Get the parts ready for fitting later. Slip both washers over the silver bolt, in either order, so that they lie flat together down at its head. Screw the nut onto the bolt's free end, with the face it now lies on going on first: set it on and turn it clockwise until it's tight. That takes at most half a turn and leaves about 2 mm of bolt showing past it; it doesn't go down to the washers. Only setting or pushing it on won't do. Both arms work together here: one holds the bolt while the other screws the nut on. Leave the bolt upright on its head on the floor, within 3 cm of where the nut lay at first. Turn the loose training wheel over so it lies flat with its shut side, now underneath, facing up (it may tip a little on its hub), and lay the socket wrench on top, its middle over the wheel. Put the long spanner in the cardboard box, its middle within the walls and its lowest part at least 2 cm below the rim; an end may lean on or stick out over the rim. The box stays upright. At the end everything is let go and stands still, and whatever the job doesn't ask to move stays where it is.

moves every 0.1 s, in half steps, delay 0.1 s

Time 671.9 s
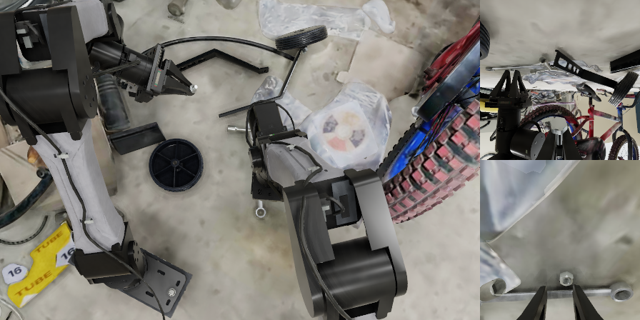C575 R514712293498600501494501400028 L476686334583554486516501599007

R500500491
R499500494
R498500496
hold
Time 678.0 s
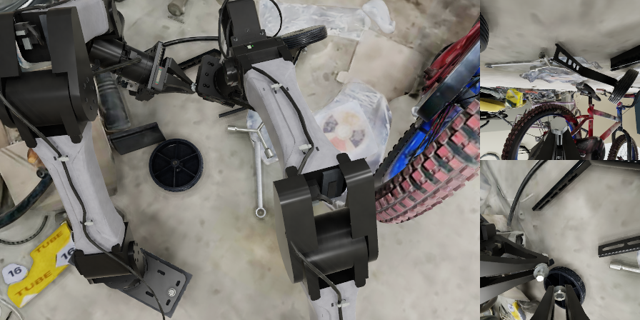C575 R483680331455587520587548490012 L477684334583555486516502599007

R487462519511496510490
R490470513510496507490
R493480510507498506490
R494486507506498504490
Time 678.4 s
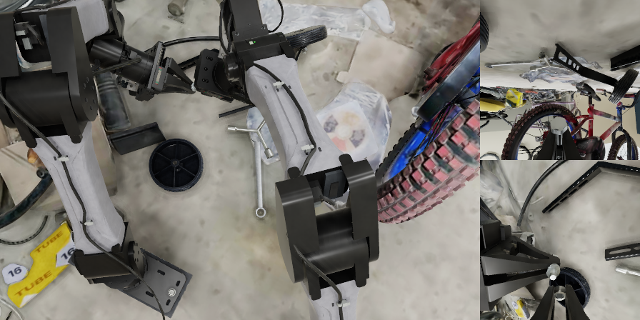C575 R482677333451585521586551493012 L477684334583555486516502599007

R497486508
R500488509
R500488509
R501488506
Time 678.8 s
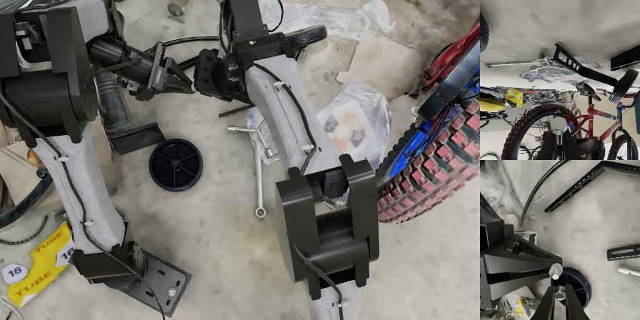C575 R481676333450584521585552494012 L477684334583555486516502599007

R500490504
R499492503
R501492502
R500492500
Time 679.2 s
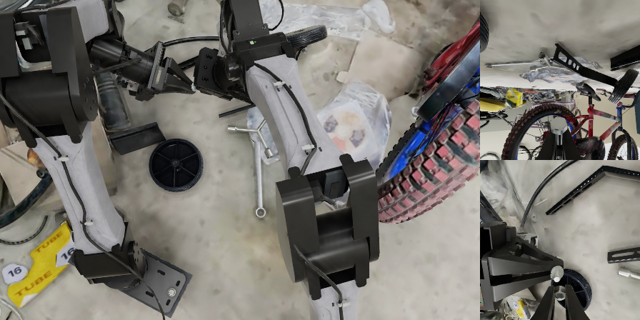C575 R481676334449583522585553495012 L477684334583555486516502599007

R500494500
R500494500
R502494499
R500494500
R500494500
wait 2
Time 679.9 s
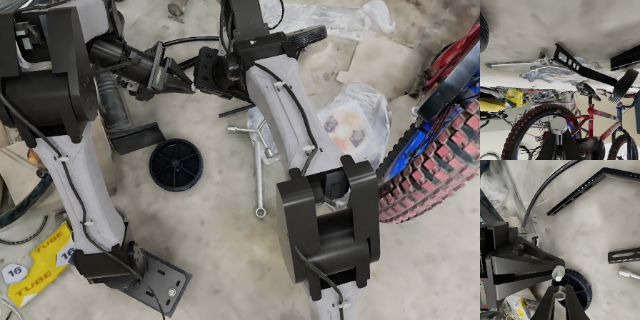C575 R481675334449583523585553495012 L477684334583555486516502599007

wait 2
L509498500
L516496502
L521494502
L514490507
L505488511506498499495
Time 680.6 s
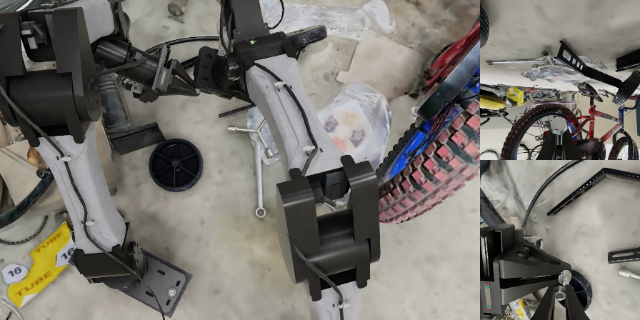C575 R481675334449583523585553495012 L479684333582554484517505599007

L500484515509496500495
L498482514511498500495
L498480514511498500495
L498480514511498500495
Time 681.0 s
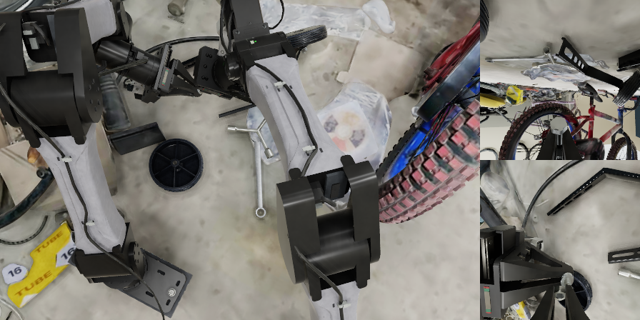C575 R481675334449583523585553495012 L480683332583554483516506599007

L498478514511498500495
L498476514509498500495
L497480512509498500495
L497484512509500500495
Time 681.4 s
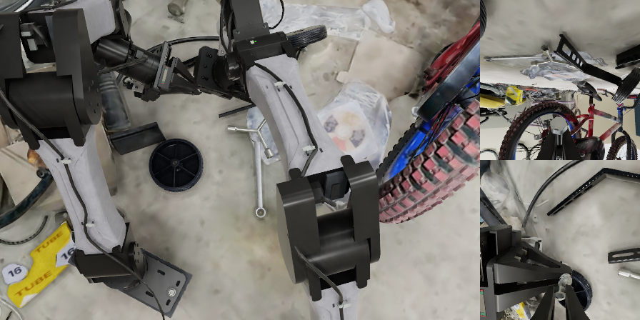C575 R481675334449583523585553495012 L480682333583554484516505599007

L497486512508500499495
L497486512508500499495
L497486512506500499495
L498486510506500499495
L498486510507500501495
L500488509506500499495
R501504497 L499492507
